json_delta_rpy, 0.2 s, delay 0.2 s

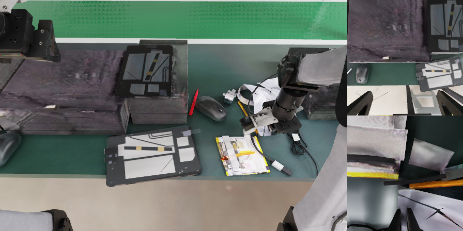R 340 -298 14, 8 -8 -99, 97 22 6, 9. L 272 272 325, 50 -2 -87, 0 -100 2, 92. Camera -76 -1 567, 65 1 -76, 2 -100 0

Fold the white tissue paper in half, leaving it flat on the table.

{"right": {"position": {"x": -4.0, "y": 4.3, "z": 13.2}, "rotation": {"roll": 5.7, "pitch": 1.7, "yaw": 0.2}, "grip": 0.00}}
